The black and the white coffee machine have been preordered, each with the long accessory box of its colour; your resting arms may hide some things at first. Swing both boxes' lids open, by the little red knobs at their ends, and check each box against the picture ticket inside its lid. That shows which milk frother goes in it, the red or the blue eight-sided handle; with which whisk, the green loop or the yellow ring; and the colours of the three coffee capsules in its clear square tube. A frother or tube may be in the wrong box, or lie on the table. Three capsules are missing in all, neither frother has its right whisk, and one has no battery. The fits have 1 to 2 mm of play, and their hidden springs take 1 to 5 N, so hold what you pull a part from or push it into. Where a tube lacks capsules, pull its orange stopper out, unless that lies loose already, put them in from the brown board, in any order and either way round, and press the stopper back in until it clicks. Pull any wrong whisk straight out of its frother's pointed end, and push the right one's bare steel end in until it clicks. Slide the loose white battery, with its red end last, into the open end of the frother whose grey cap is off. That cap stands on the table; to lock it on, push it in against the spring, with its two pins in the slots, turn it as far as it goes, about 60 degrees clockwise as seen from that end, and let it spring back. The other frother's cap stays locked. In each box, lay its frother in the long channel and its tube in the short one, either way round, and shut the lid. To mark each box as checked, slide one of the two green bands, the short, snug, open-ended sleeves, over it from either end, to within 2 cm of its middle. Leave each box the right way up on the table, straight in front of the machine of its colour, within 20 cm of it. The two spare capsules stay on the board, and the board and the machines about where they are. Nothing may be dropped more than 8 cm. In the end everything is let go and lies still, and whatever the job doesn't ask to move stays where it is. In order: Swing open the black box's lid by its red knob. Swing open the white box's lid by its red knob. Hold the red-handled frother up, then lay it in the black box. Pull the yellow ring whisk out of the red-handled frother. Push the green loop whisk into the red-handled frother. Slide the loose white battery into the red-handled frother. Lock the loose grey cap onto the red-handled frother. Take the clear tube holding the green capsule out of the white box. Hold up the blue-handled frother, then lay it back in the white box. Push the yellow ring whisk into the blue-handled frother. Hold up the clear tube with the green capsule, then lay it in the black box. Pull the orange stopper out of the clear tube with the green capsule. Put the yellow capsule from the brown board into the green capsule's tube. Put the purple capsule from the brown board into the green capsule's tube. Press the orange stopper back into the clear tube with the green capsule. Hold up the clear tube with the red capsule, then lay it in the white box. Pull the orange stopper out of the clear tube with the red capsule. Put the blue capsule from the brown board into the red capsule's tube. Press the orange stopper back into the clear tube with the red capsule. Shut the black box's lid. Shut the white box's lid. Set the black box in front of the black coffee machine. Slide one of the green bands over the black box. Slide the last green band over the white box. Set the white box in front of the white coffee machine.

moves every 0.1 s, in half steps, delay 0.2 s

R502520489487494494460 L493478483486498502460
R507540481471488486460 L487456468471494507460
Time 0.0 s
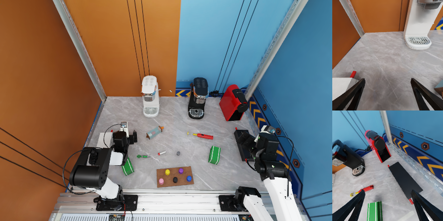C550 R605668345526555579585526454095 L436704379489541591599509508095

R508554474463482484460 L475456445463492508460
R508558472459480482476 L466476428459492509476
R504548473465480483485 L462528413451490510485
R502544473465480483500 L459554399443492511500
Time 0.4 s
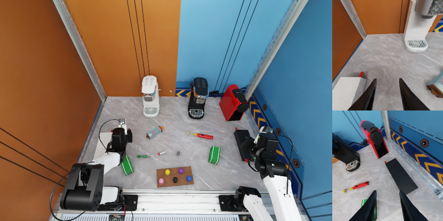C550 R607674342526564572588514455036 L435692375487545588599510509035

R502542473465480483500 L461542399447492511500
R504542475467480483500 L463522409455494511500
R506542473467480483500 L463510411459494511500
R508542472467482483500 L463508409459494511500
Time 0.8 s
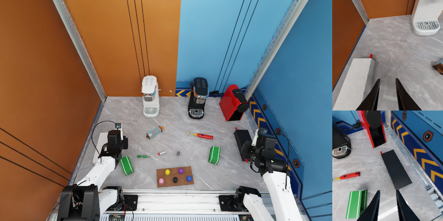C550 R607682339525575561593499463033 L428699359481566573598517511033

R508542472467482485500 L466506412461494510500
R509546470465482483500 L465506408459496511500
R511548468463484482500 L465504406457496509500
R511548468465484481500 L465502408461496508500
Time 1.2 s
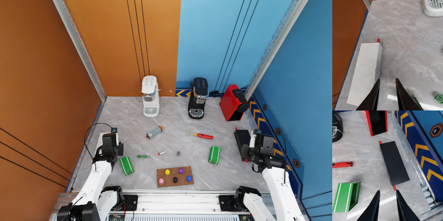C550 R607688336525582552595489472033 L423700347476576560597522511033

R511550466465486481500 L469502410463498508500
R511548466467486483500 L474502417465500508500
R509542468469486485500 L478500425467500507500
R507534470473488486500 L482496438471500507500
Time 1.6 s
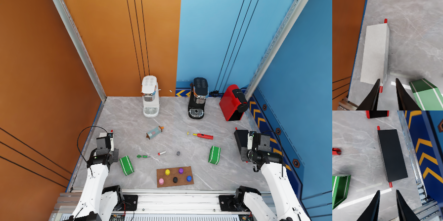C550 R609694333528587540596479481033 L418702335472584546596526510033

R506526475478490489500 L486494454479500505500
R506526477480490489500 L488498463481500505500
R506530477478492489500 L489502471483500507500
R504532475478492489500 L488504478483498507500
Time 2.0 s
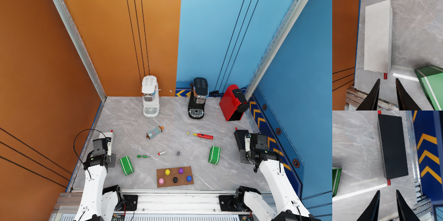C550 R610697332529589535596474486033 L416703329471588538596528508033

R504530477480492491500 L489504480485498508500
R505526479482492491500 L489506480483498507500
R507524479482492491500 L489506480483498507500
R505524481482492491500 L491508479483496507500
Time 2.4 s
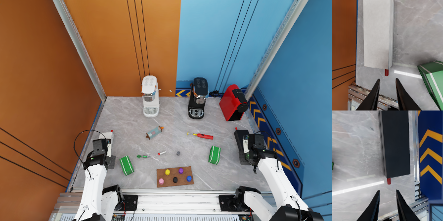C550 R610701330531591529595470492033 L415704327469589533595530507033

R505520483487494492500 L491504483487498506500
R504514487489496494500 L492500485491498506500
R504508489493498495500 L494496489493498505500
R503506491495498495500 L496496488495498505500
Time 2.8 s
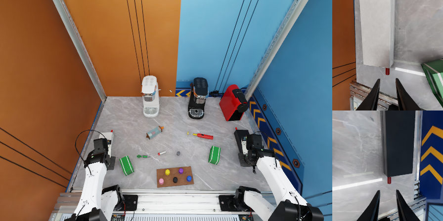C550 R610703328532591525595468496033 L414706325468590528595531506033

R503504491495498495500 L496496488494500503500
R503506491495498497500 L496496488494500503500
R503504491 L496498490
R501504494 L497496494
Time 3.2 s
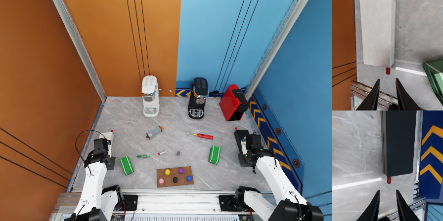C550 R610703328533591524594466497033 L414706324467591526594532506033

R501502496 L498496498
R501502496 L498494502
R499502496 L499494504
R499502496 L499496504
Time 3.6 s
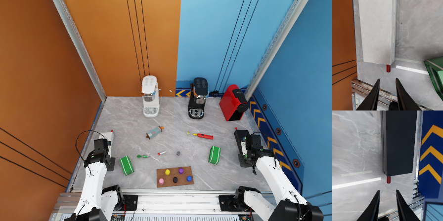C550 R611704328534591523594466498033 L414706323467591525594533506033

hold
hold
hold
hold
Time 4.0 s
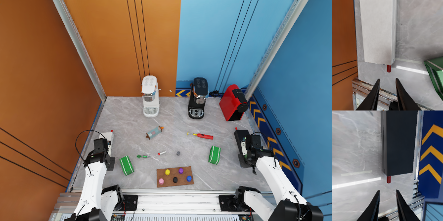C550 R611704327534591523594466498033 L414706324466591525594533506033

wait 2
R505510507 L497510509
R512520514 L494520513
R510518515 L494518513
R511518520 L494526511
R510514525508498499500 L495530505
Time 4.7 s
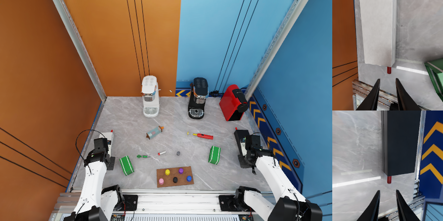C550 R612707327534592520594466498033 L413707326466591525594534505033

R510518523506500499500 L494532503
R507512519506500501500 L496526503
R507508521508500501500 L498524502
R507508521508498501500 L498524502
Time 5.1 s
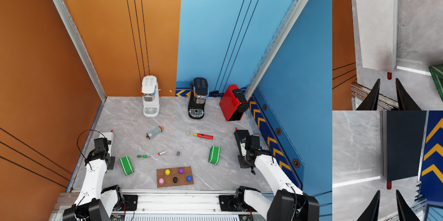C550 R613710328534592520594465498033 L412710327466591525594534505033

R507514519506498501500 L498528500
R505516517 L498530500
R505512517506498501500 L500526500
R503506518506498501500 L502522498
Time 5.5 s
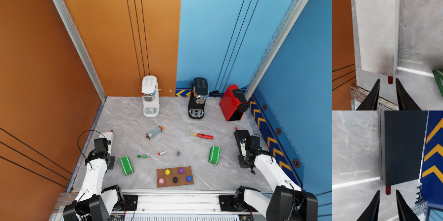C550 R614712329535592520594465498033 L411712327465591525594534505033

R501500516506498501500 L504516497
R500500514507498503500 L505516495
R500500512 L507516495
R500500512 L507516493
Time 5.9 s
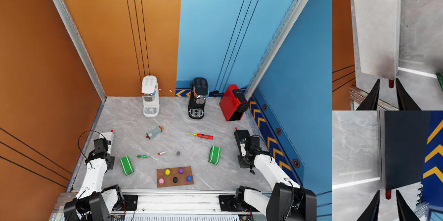C550 R614713329535591521593464498033 L410712328465590525594535505033

R498498511 L507514495
R497500507 L504508497
R499500504
hold
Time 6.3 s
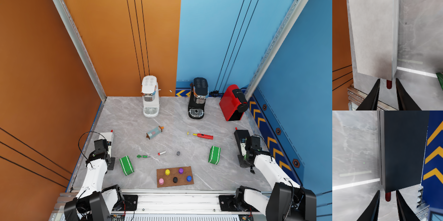C550 R614712331534591523594466498033 L411714327467591525594533505033

hold
hold
hold
R502498500500502498467 L500500498500500500467
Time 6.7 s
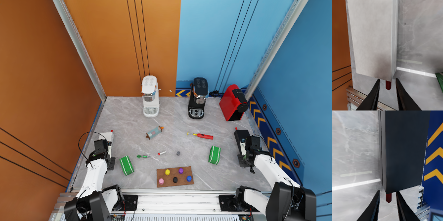C550 R614713331533591524594466498033 L411714327467591525594533505033

R502498500500502498467 L500500498500500500467
R502498500500502498487 L500500500500500500487
R500500500498500500490 L500498500500500500489
R500500498498500500490 L500500500500500500489
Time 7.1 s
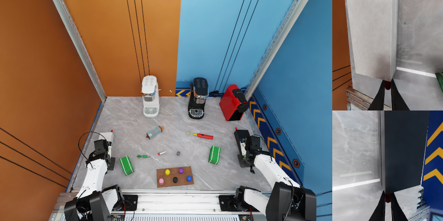C550 R614713331534591523594466498011 L411714327467591525594533505012

R500498500500500500490 L500500500500500500489
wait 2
R504482499499500494490 L494482499499500506490
R510464498498500488490 L490464500500500512490
R520448497499502482490 L482448499499500518490
R528436498500502478490 L471434499500498524490
R536436498500502474490 L463432498498498527490
R542438497499502472490 L457432497499498529490
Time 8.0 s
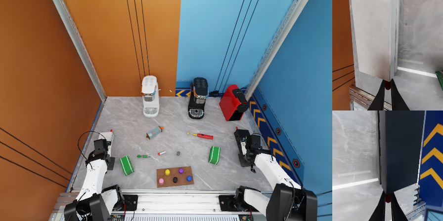C550 R616708331538590523592462498011 L410710327463590525593537505012

R550444496499500472490 L449436498499500529490
R554446497499500472490 L445438499499500529490
R550452498500500476490 L449448500498500525490
R542460499501500480490 L456456501500500522490
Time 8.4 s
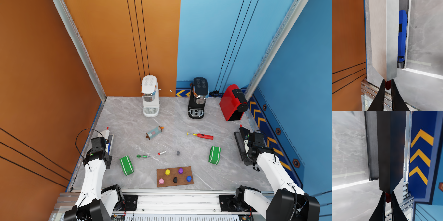C550 R621701331547585522588452499011 L404703326454586525589546504012

R536468500501500482490 L462462500499500520490
R535470501503502483490 L464464502499500518490
R536470500503502483490 L466464501501498518490
R536470500503504483490 L466464501501498518490
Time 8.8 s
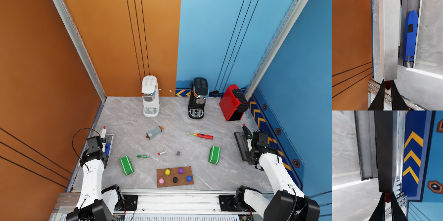C550 R624699330550584522586449501011 L401702326451584525587550503012

R531472501503504483490 L470468503501498518490
R525474502504504485490 L476470502501498516490
R520476501504504487490 L480472503502496514490
R520478501504504487490 L480472503502496512490
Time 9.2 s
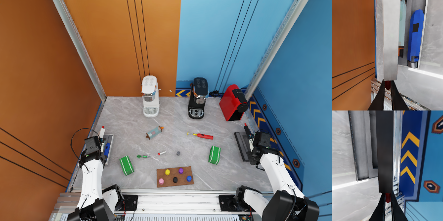C550 R626699330552583522585447501011 L399701326449583525586552502012

R518478501504504489490 L482472503502496512490
R518478501504504489490 L482472503502496512490
R516480501505504491490 L484474503502496510490
R511484504505502493490 L488478504503498508490
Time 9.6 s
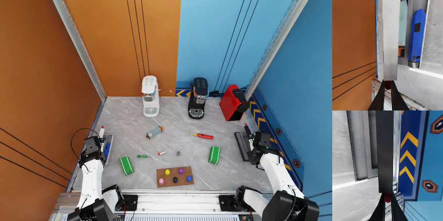C550 R627698330554581521583444501011 L398700326447581523584554503012

R505486507505502495490 L493484507505500505490
R502490510 L495488509507500503490
R500492512506500499490 L497490509506500501490
R500492510506500501490 L497490509506500501490
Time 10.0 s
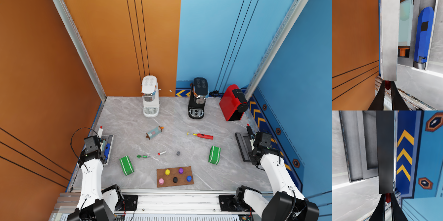C550 R629697329557580520582442500011 L397699325445581522583556502012

R500494510506500501490 L497492509506500501490
R500496510 L499494508506500501490
R497498509 L499494508506500501490
R497498507 L499496508
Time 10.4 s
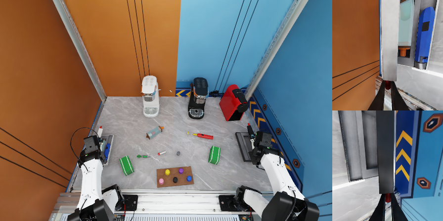C550 R629696330557580520581442500011 L397698325445580523583556502012

R499498506 L499496508
R499498506 L499498508
R499500506 L499498508
R499500506 L499498508
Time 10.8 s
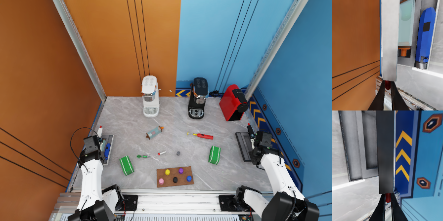C550 R629696330557579521581442499011 L397698325445580523583556502012

L499498508
L499498506
L501500504
hold
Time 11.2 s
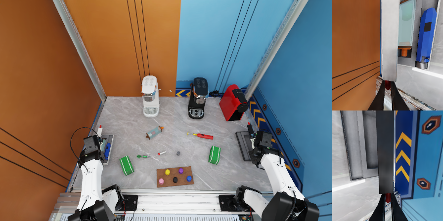C550 R629696330557579522582442498011 L396698326444580524582557503012

hold
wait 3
R518504497 L482504499
R538506498 L461506498
R554512497 L447512498
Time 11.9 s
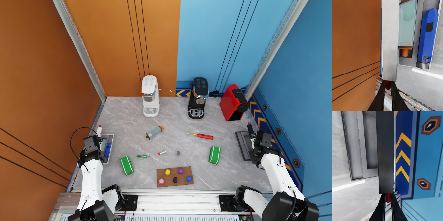C550 R630696330557579522582443497011 L395697326444579524582556505012

R557518501 L443520501
R552526506498492498490 L446524507498508500490
R548532507498490498490 L450532506498510500490
R530528507498488500490 L471528507498510500490
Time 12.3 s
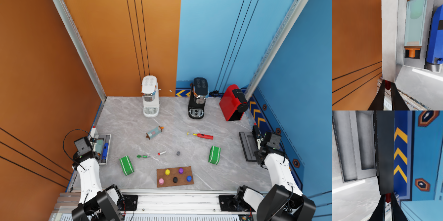C550 R638697329557579520582443494011 L387699325444580522582556508012

R523534504498488500490 L477532506498510500490
R516540501496490503490 L482538503498510498490
R518546497494492503490 L480544499497508496490
R503546495495492507490 L492540499497508494490
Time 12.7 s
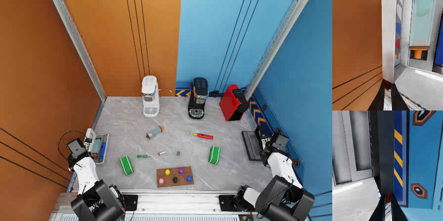C550 R645698330560577522580440494011 L380700325442578523581558507012

R495550497495490509490 L500542500497508492490
R489554496496490511490 L506544499497508492490
R487556496494490513490 L506546497496508490490
R485560496494490515490 L508548497496508490490
